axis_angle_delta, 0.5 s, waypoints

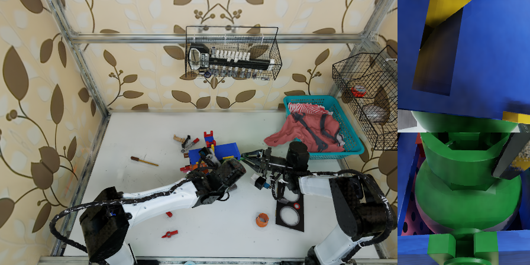R 353 -102 161, 32 94 -10, 16 5 99, 16. L 294 -37 173, 70 -31 -64, 28 -71 65, 44. Camera -120 54 893, 63 2 -78, 1 -100 -2

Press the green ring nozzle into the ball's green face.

right position: 0.0 0.0 0.0; rotation: -1.00 0.04 -0.08 0.1; gripper: 1.3
left position: 2.4 1.8 0.3; rotation: 0.18 -0.58 0.80 5.8; gripper: 0.0
